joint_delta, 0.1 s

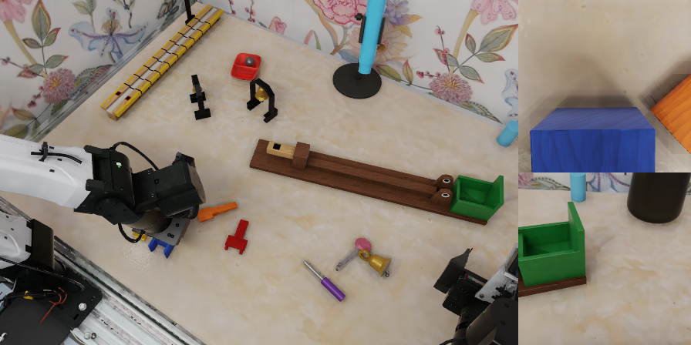R joints -1 90 16 57 1 -3, 378 -319 91, 96 -5 -29, -3 -100 6, 93. L joints -42 76 33 -35 -15 -50, 198 184 18, 33 6 -94, 16 -99 -1, 35. Camera -7 -140 714, 46 30 -83, 54 -84 -1

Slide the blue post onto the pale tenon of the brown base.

L512480550414484453465
